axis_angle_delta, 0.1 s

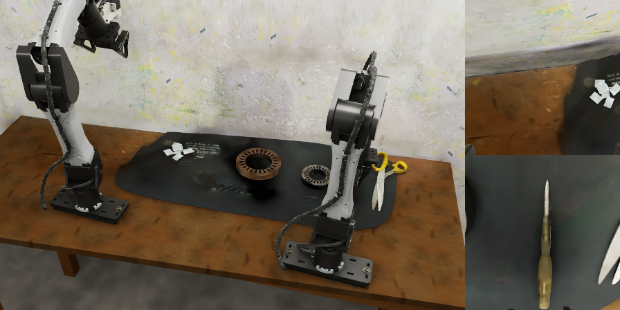R 246 -327 65, -11 -1 -99, 11 -99 0, 32. L 277 357 314, 46 1 -89, 1 -100 -1, 93. Camera -767 -338 905, 75 25 -61, 31 -95 0

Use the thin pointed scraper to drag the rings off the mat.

right position: -0.5 0.0 -0.6; rotation: -0.27 0.96 0.01 2.0; gripper: 3.2
